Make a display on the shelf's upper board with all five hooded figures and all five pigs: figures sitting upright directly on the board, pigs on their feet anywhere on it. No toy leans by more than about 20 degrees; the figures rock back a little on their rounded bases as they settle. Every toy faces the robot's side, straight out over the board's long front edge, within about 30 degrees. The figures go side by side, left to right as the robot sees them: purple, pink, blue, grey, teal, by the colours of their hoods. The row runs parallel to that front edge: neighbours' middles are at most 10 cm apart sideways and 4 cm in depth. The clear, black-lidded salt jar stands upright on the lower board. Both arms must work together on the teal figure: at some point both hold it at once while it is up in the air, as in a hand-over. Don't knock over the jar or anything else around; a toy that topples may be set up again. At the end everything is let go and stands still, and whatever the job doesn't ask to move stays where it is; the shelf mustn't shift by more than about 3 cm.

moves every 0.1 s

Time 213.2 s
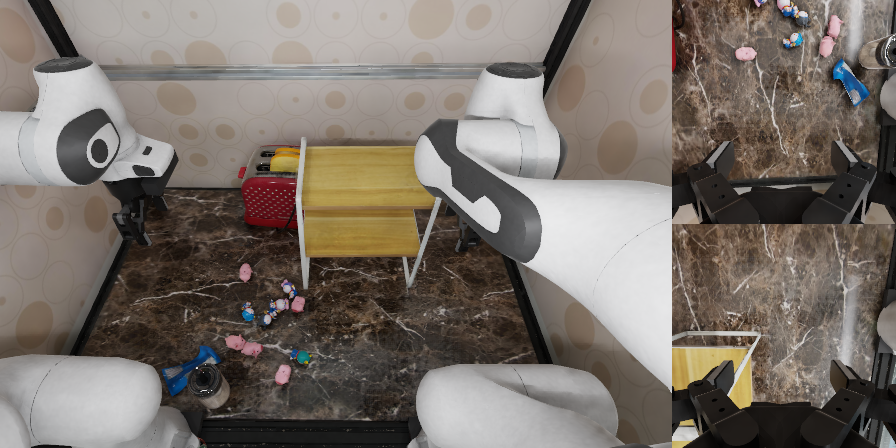C551 R560646361501600499501499400085e558565243 L410647368499600499493499400085e404564250

L508508491497499503500
L515515483495499505500
L527525472491499510500
L531529466488498513500
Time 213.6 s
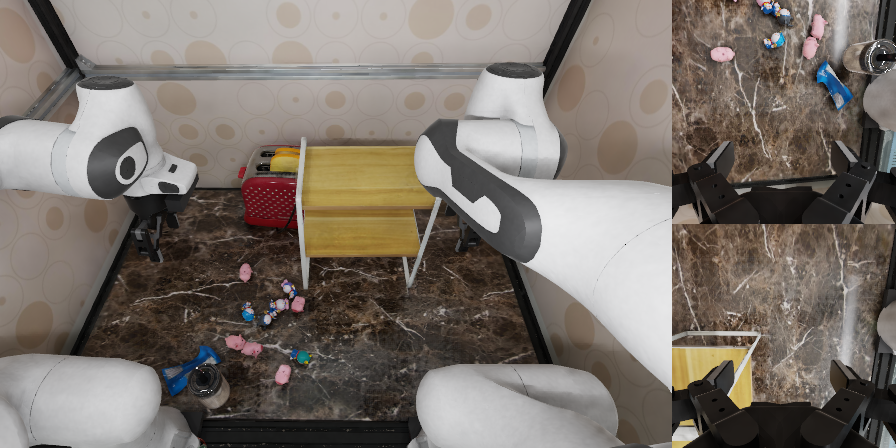C551 R560646361501600499501499400085e558565243 L417654358490599489495489401085e405564251

L535532462486499517500
L536532465488500518500
L534532464491502520500
L533532462494504521500
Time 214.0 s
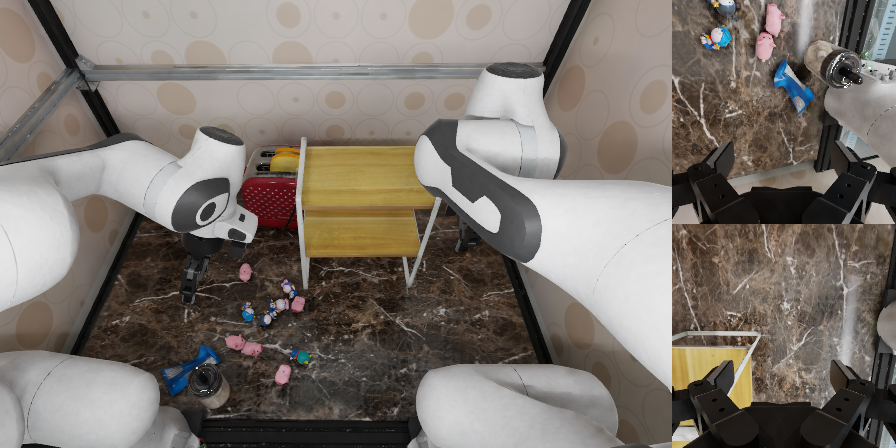C551 R560646361501600499501499400085e558565243 L430668342463589475499473404085e409560259

L532533461499505522500
L531533461503505522500
L529535462507505522500
L529536463510505522500
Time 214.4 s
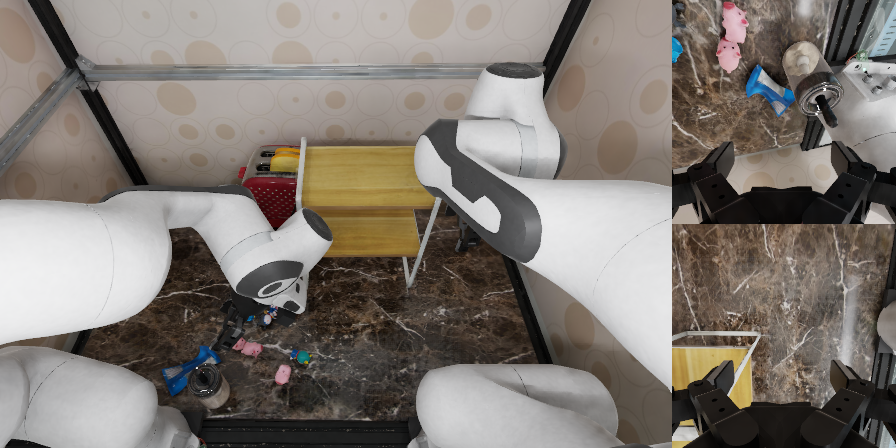C551 R560646361501600499501499400085e558565243 L441682325434574485500480402085e417559272

L525534467510505520500
L521532471509504517500
L510529477508502514500
L506530479508501512500
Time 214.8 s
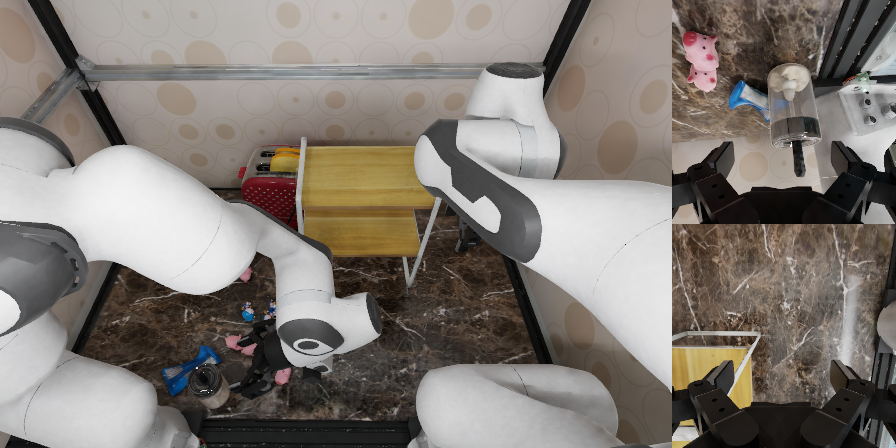C551 R560646361501600499501499400085e558565243 L447695312418557497499493400085e428562302

L495525485507501510500
L488521491506502508500
L491510498503501504500
L498503500
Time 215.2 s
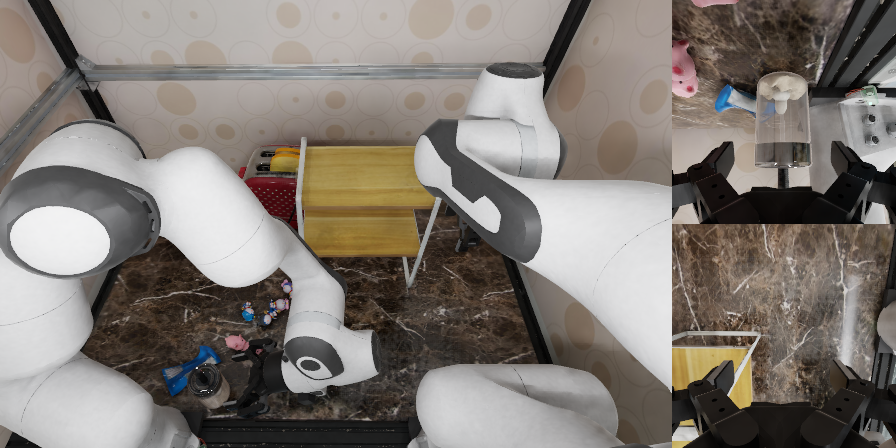C551 R560646361501600499501499400085e558565243 L444702309413549502497500400085e436569316

L503500501
hold
hold
hold
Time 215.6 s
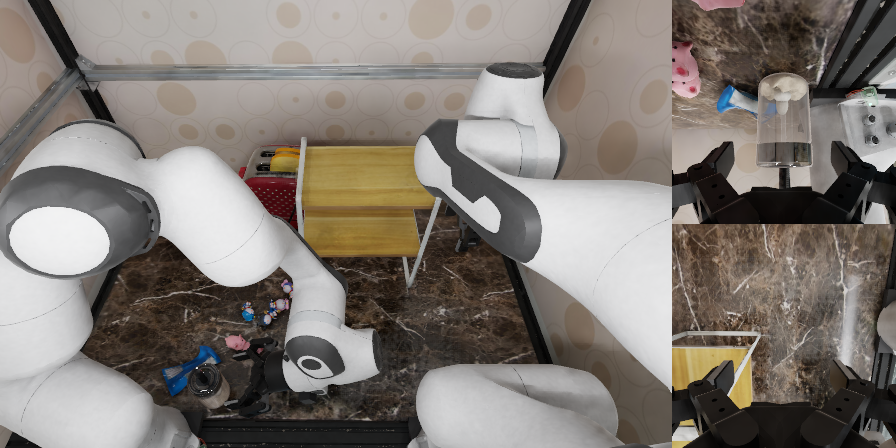C551 R560646361501600499501499400085e558565243 L444702309413550502497500400085e436569316

hold
L491508499
L482516498
L473521498
L472520499
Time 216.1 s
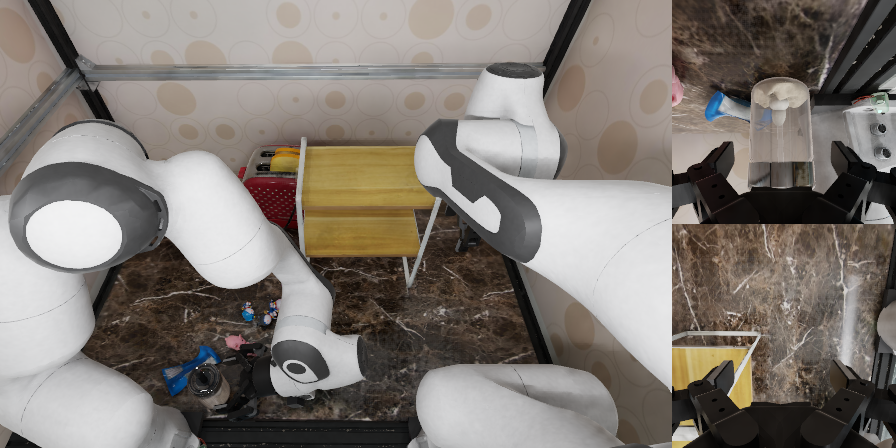C551 R560646361501600499501499400085e558565243 L436707308413549502497499400085e436570319

L476515501
L479514501
L489508501
L497504500
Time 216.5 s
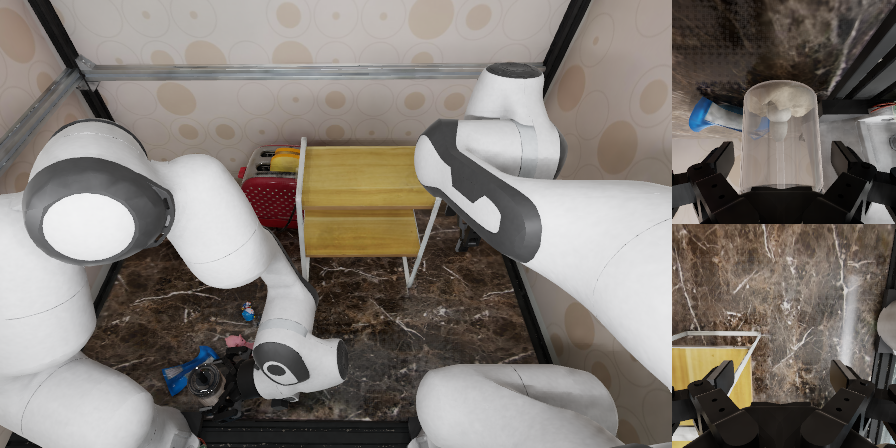C551 R560646361501600499501499400085e558565243 L429712309413550502497499400085e436571321

hold
hold
hold
hold
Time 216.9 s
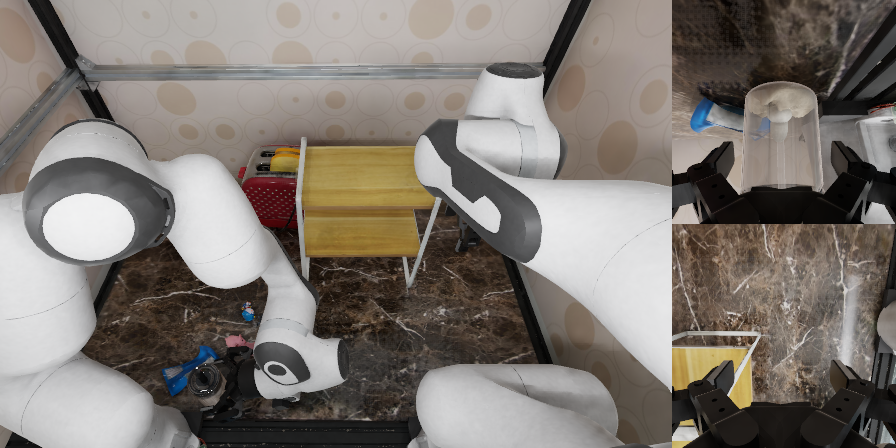C551 R560646361501600499501499400085e558565243 L430712309413550502497500400085e436571321

L499500500500500500460
L499500500500500500460
L500500500500500500460
L500500500500500500460
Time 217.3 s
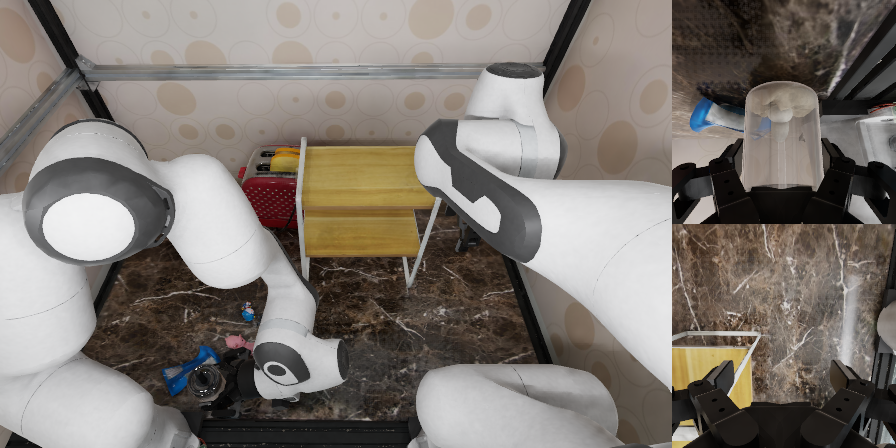C551 R560646361501600499501499400085e558565243 L429712309413550502497500400063e436571321

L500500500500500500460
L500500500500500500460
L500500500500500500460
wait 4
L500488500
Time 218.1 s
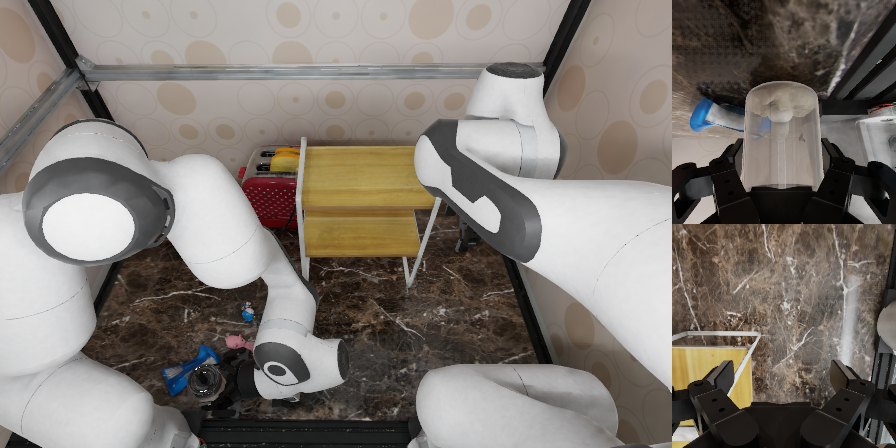C551 R560646361501600499501499400085e558565243 L430711309413550502497500400063e435570318

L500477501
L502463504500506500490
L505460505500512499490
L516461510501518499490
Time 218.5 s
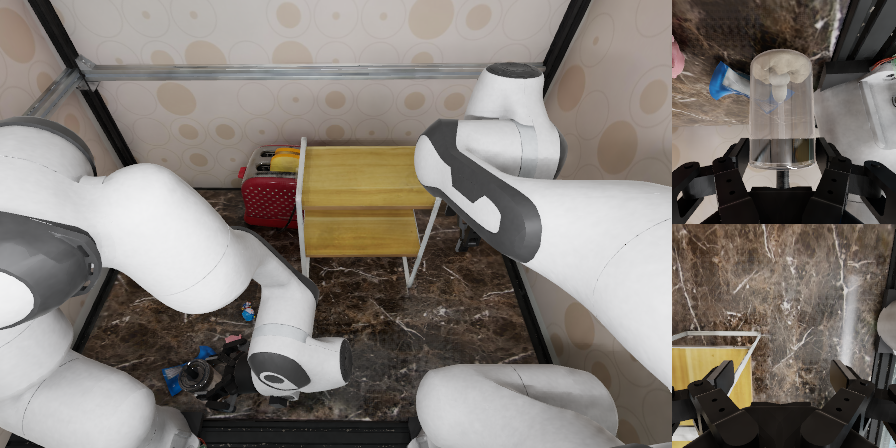C551 R560646361501600499501499400085e558565243 L432698311414550513485500401054e429561299

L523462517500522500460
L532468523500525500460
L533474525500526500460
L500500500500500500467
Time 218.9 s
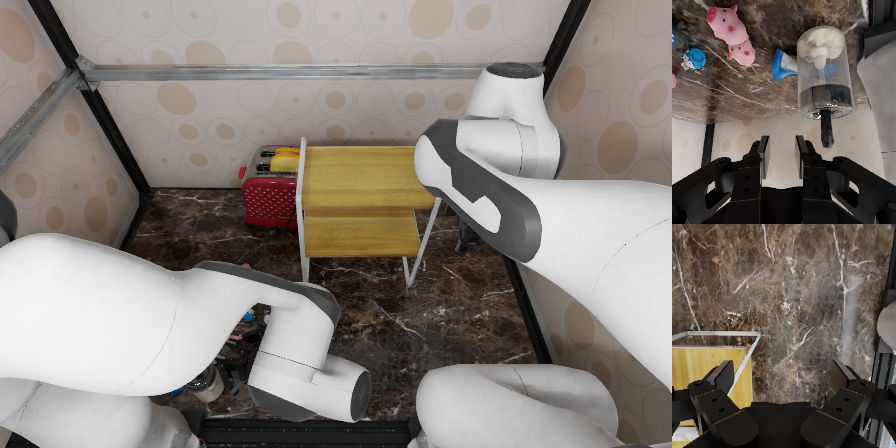C551 R560646361501600499501499400085e558565243 L443686318423550540455502411019e422558278

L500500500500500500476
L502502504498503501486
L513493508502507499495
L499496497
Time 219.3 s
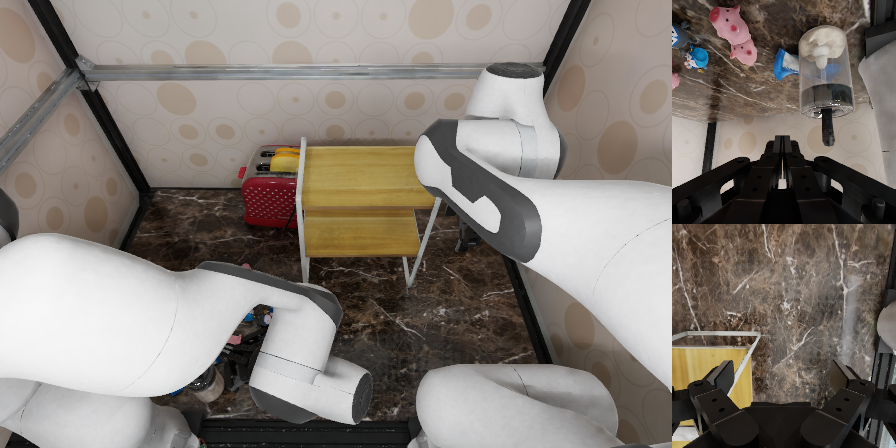C551 R560646361501600499501499400085e558565243 L444686319423549541453501412001e422558278

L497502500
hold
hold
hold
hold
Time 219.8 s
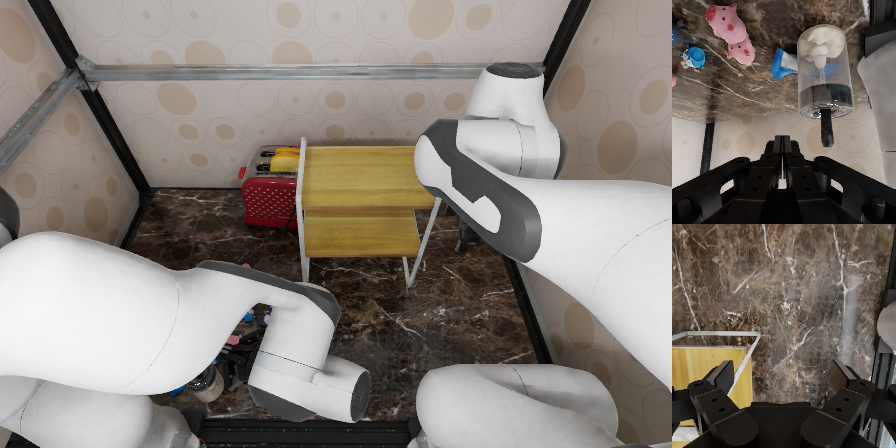C551 R560646361501600499501499400085e558565243 L443686319423549541454501411001e423558279

L502501496498496499540
L503502493497491498540
L502513490496483497540
L500523489496479497540
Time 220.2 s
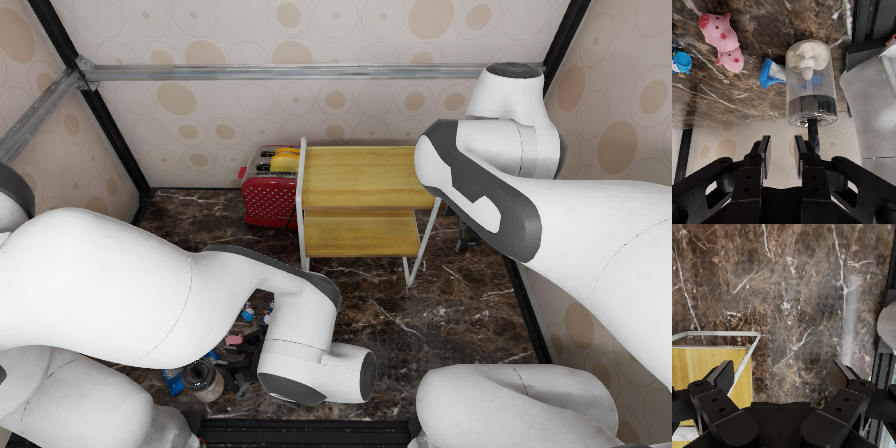C551 R560646361501600499501499400085e558565243 L444688316420553530465499407022e424558283

L499531488497477499540
L499530491500478502540
L495523494502485504540
L491519497503491504536
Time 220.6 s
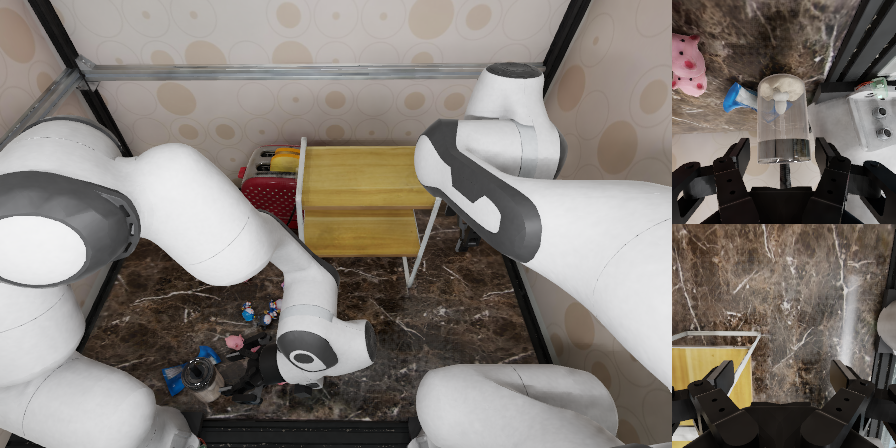C551 R560646361501600499501499400085e558565243 L442701312414551502496497400063e433566313

L494508499504498502527
L499502499502500500518
L501499500500500500509
hold
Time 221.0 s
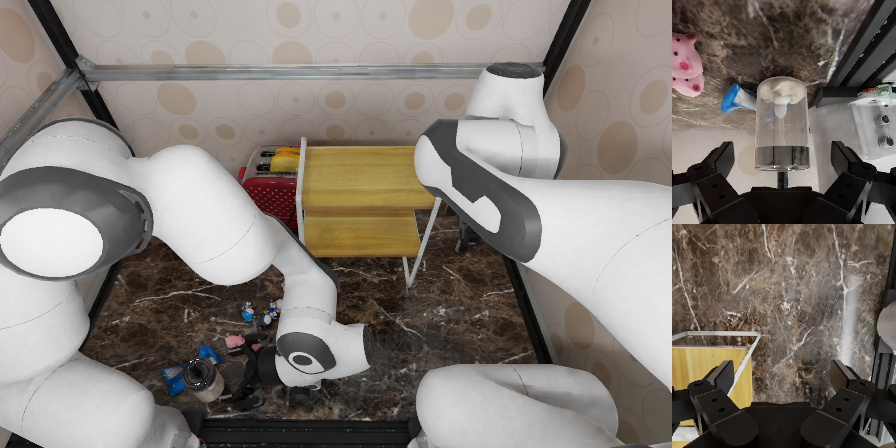C551 R560646361501600499501499400085e558565243 L441702312414550502497500400085e434568315

hold
hold
hold
L492504500
L483509501
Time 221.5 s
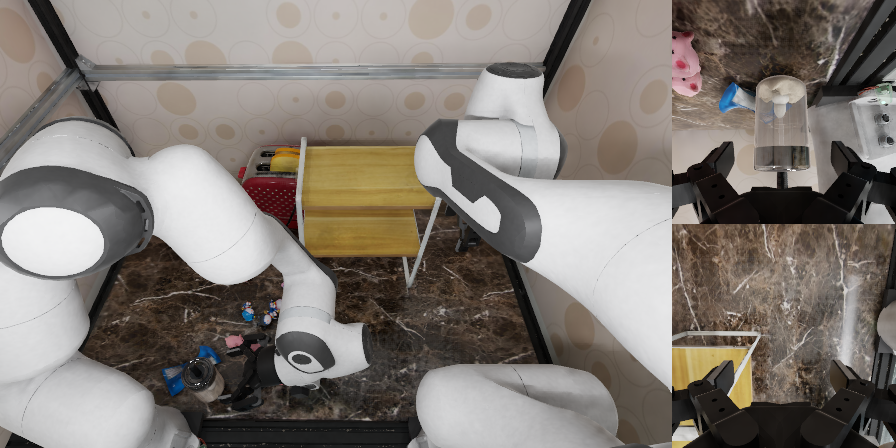C551 R560646361501600499501499400085e558565243 L439703312413550502498499400085e434568316

L477514501
L477515501
L479514501
L479514501
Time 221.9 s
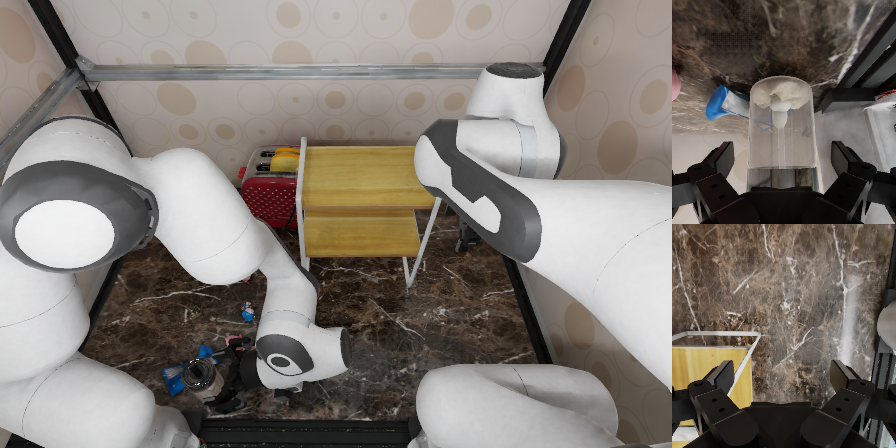C551 R560646361501600499501499400085e558565243 L430708312413550502498499400085e433568318

L481512501
L484510501
L492506501
L497503500
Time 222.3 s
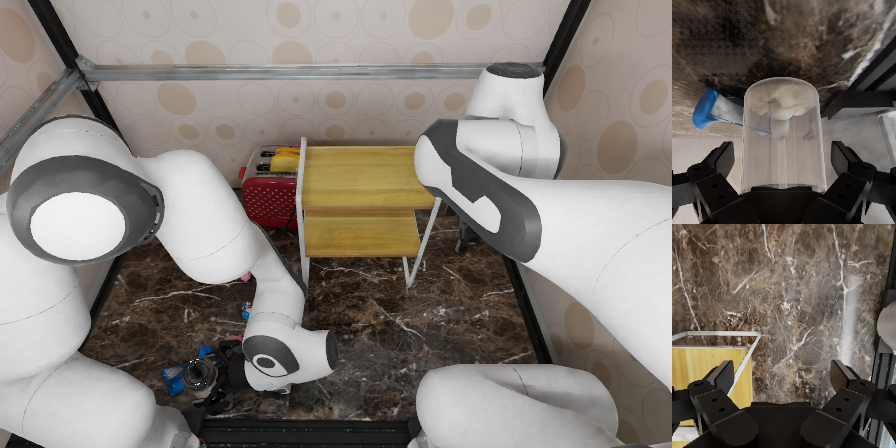C551 R560646361501600499501499400085e558565243 L425711312413550501498499400085e433569320

hold
hold
hold
L500500501501501499460
L500500500501501499460
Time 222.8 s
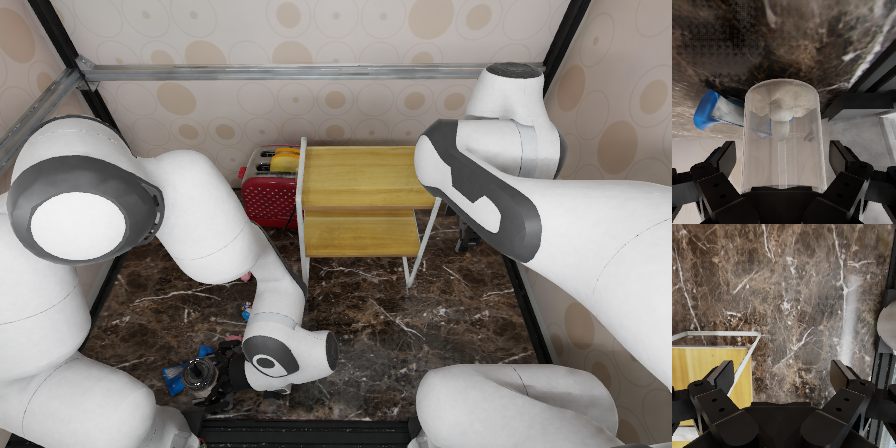C551 R560646361501600499501499400085e558565243 L425712312414550502497499400077e433569320

L500500500500500500460
L499500500500500500460
L500500500500500500460
L500500500500500500460
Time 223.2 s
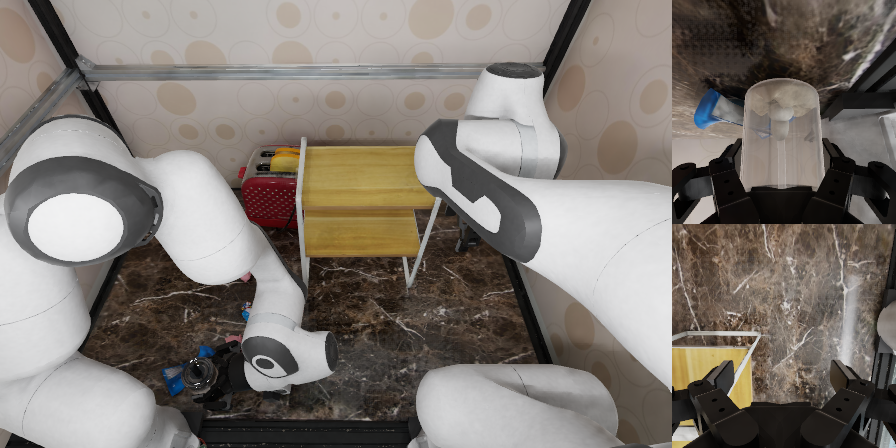C551 R560646361501600499501499400085e558565243 L425712312414550502497500400063e432569319

L500500500500500500460
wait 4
L500489500
L500478500
L503470503500504500490
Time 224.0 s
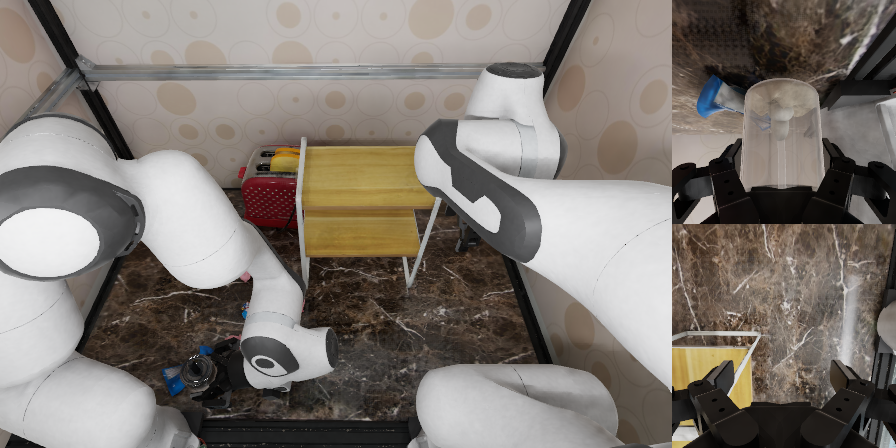C551 R560646361501600499501499400085e558565243 L425706313414551503496500400063e431565312

L506472505500507500490
L520476510500514500490
L531477517500520501490
L542476523501527501490
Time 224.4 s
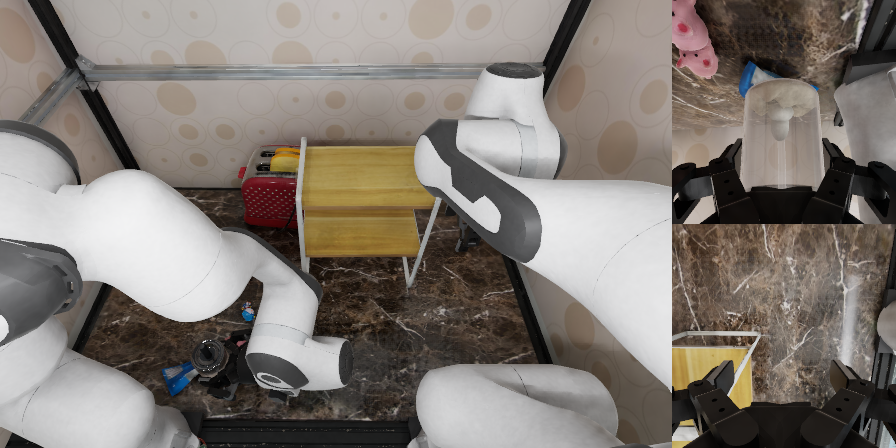C551 R560646361501600499501499400085e558565243 L435697318417551524472500404063e428560296

L542478525501529501490
L541480526501530500490
L540481525500531500490
L542483524500531500490
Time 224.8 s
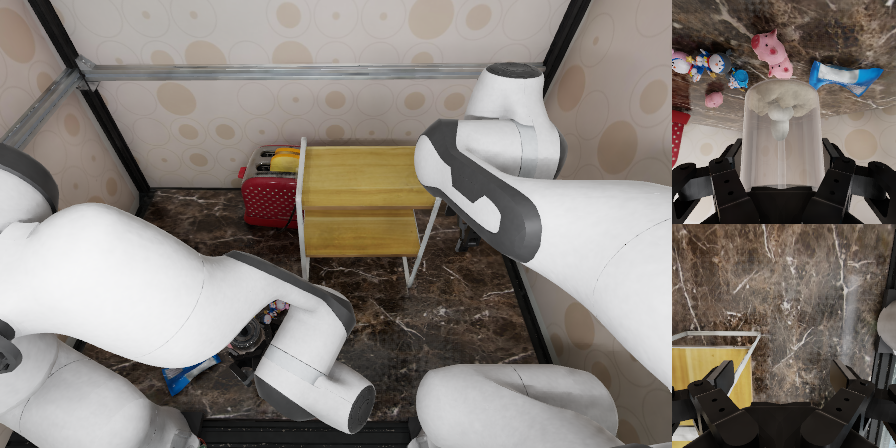C551 R560646361501600499501499400085e558565243 L454689328437551558432500426063e425559285

L541483525501531500490
L541485525501530500490
L543484526501530500490
L543484525500528500490
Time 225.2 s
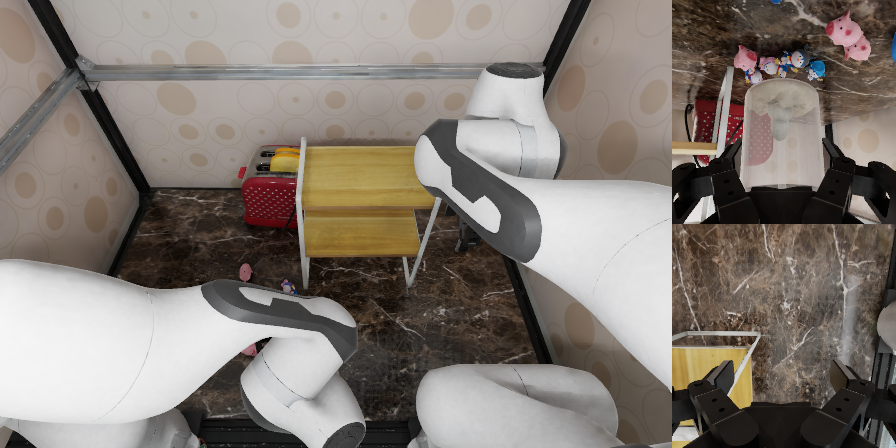C551 R560646361501600499501499400085e558565243 L471683336464550579409500458063e419558273

L543485525500527500490
L544485526500524500490
L544485526500523500490
L546486525500521500490
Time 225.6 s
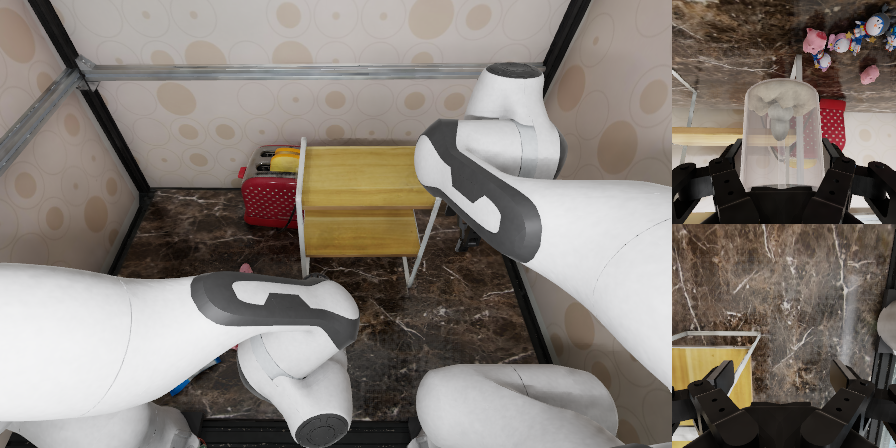C551 R560646361501600499501499400085e558565243 L492676346498550586400500498063e416558269

L547485525500520499490
L547487521500518500490
L548488520500516500490
L537492525500513500490
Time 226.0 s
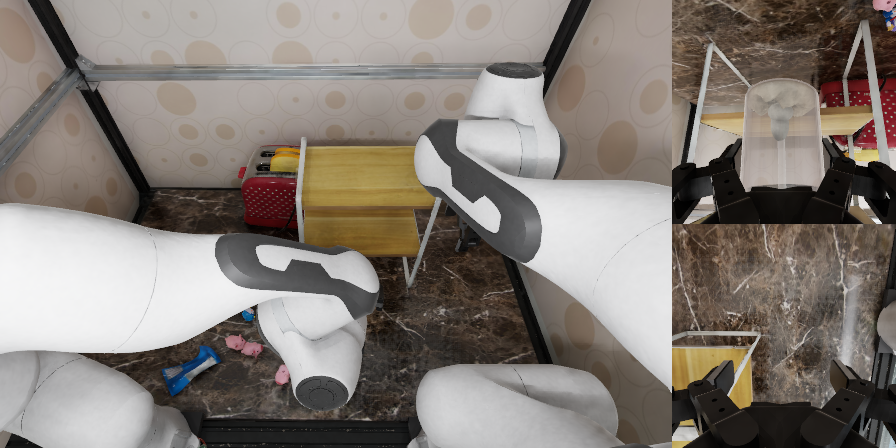C551 R560646361501600499501499400085e558565243 L512671354520550584403501523063e420558277

L528495528500511500490
L512499531500508500490
L505500530500507500490
L501500517500505500490
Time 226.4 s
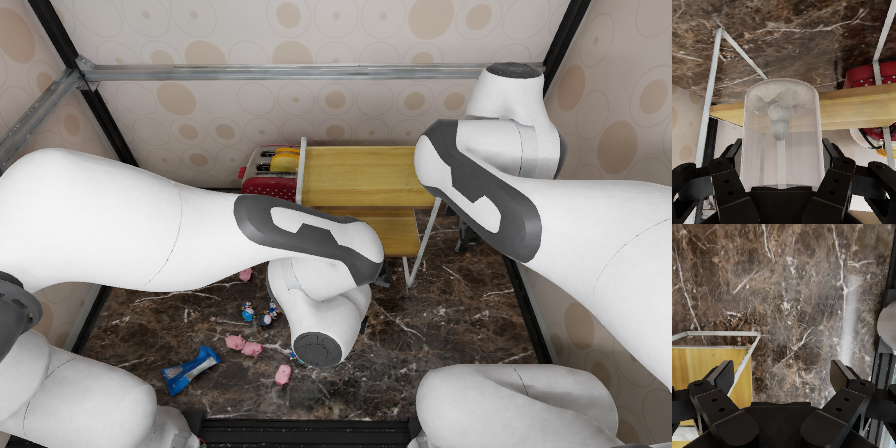C551 R560646361501600499501499400085e558565243 L517670365529551581406500534063e422558287

L500500506
L502498498
L501498499
L499498501
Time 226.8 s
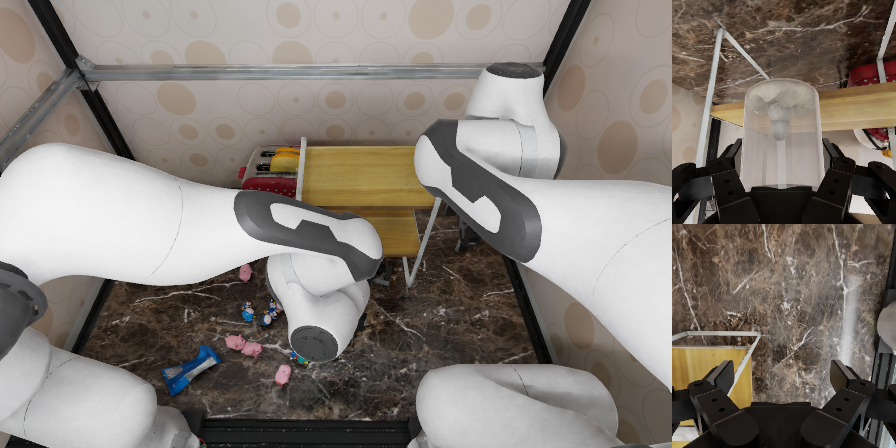C551 R560646361501600499501499400085e558565243 L518670366531551580406500535063e422558288

hold
hold
hold
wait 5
L500502512
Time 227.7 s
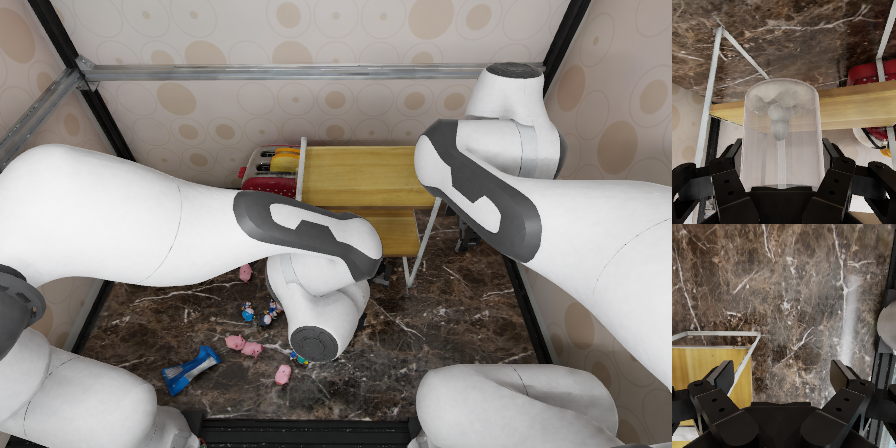C551 R560646361501600499501499400085e558565243 L517670366530551581406500535063e422558288

L500503524
L501504533
L502503533
L502500528
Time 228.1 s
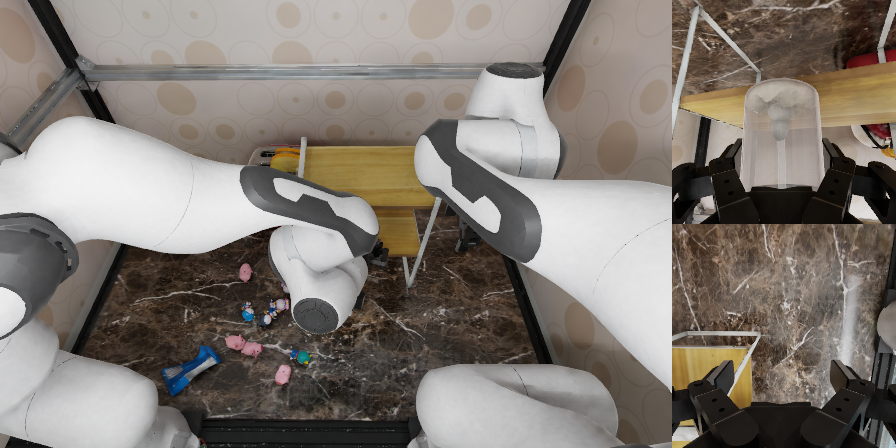C551 R560646361501600499501499400085e558565243 L517671377530551581406500534063e423559297

L502500526
L501501522
L502502519
L502504513
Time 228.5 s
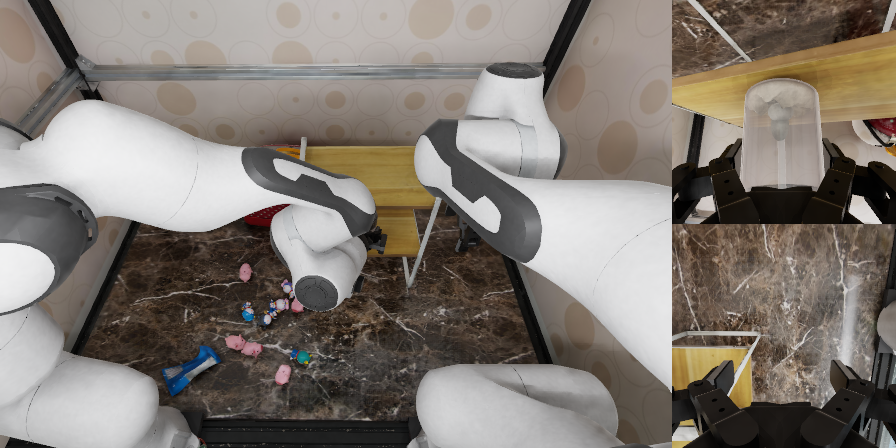C551 R560646361501600499501499400085e558565243 L517670387530550581406500535063e424560304

L501506511
L501506506
L501502503
hold
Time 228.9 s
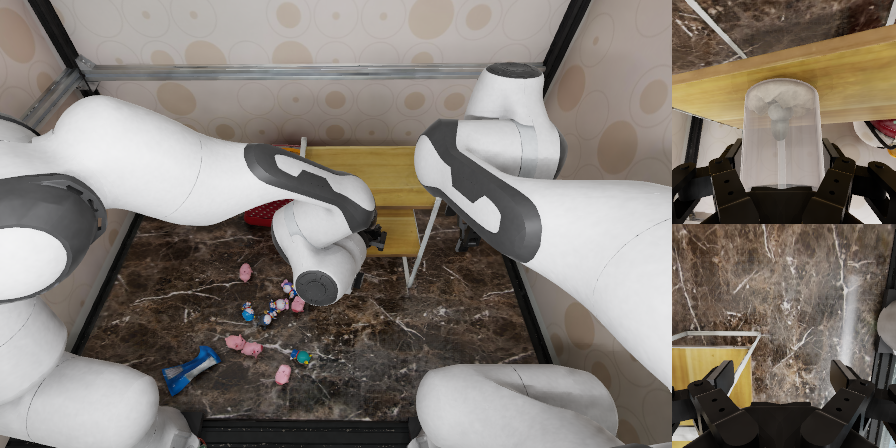C551 R560646361501600499501499400085e558565243 L518672389530551581406500535063e424561306

hold
hold
hold
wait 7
L500500500500500501522
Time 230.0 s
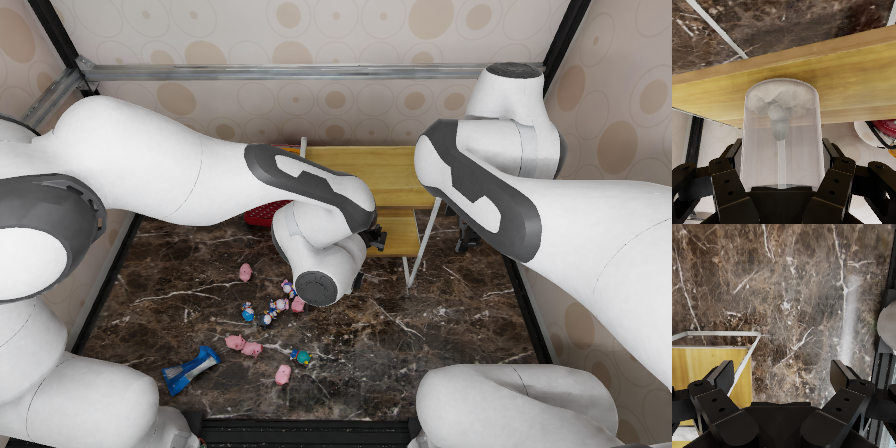C551 R560646361501600499501499400085e558565243 L518672389530550581406500535063e424561306

L500499500500500501522
L500499500500500500522
L500498501501500500516
L500497501501500500507
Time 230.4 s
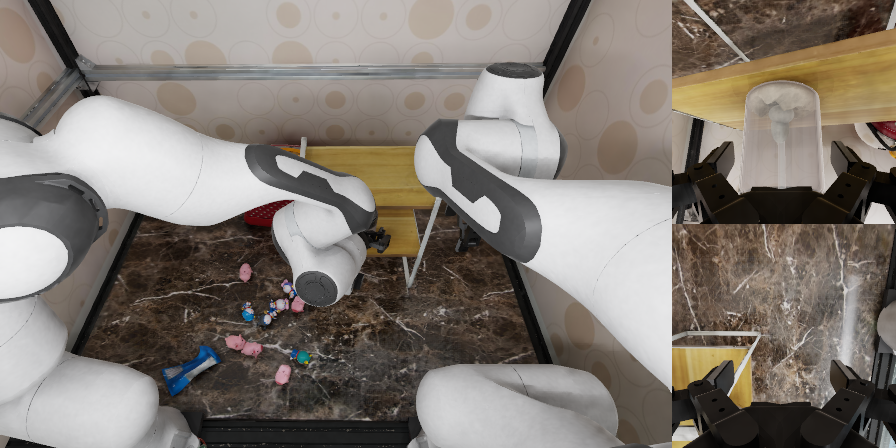C551 R560646361501600499501499400085e558565243 L518672389531551581406500535085e424561306

L500497501
L496490489
L491482477
L484472459500499502500
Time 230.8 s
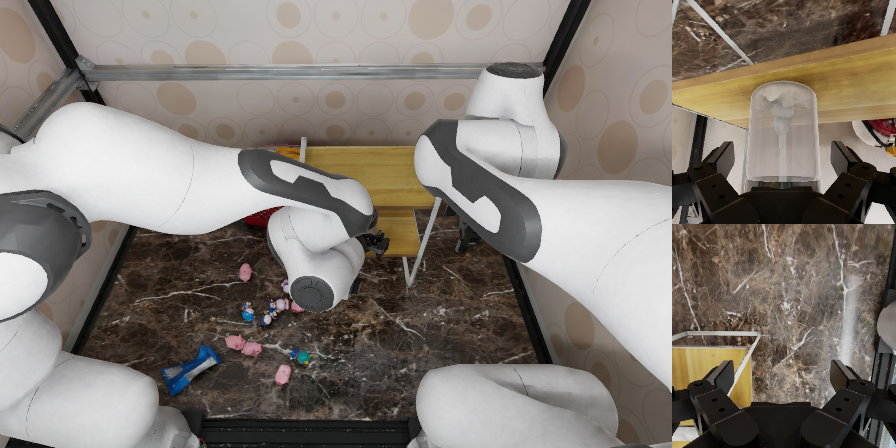C551 R560646361501600499501499400085e558565243 L516669383531551580407500536085e422560297

L480469450499498503500
L472485446495497507500
L466500448492495510500
L461519452488493512500
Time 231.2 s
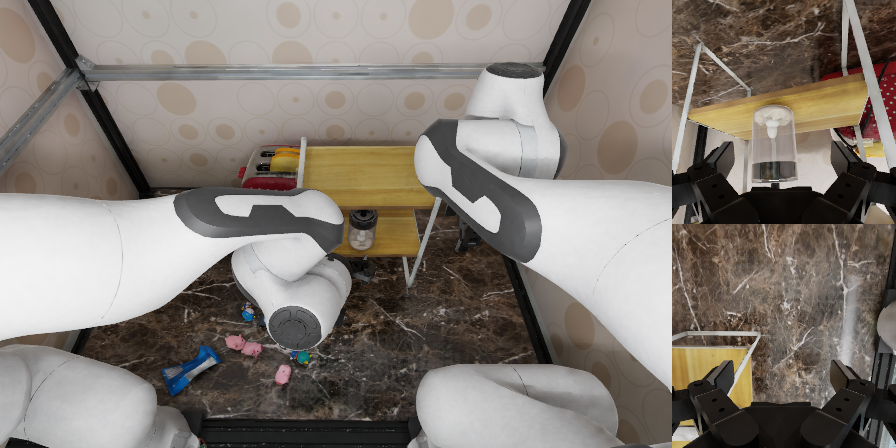C551 R560646361501600499501499400085e558565243 L504666361521561576405493532085e415558270

L463523455486493512500
L462531456480494511500
L462532458476494511500
L465531462471496509500
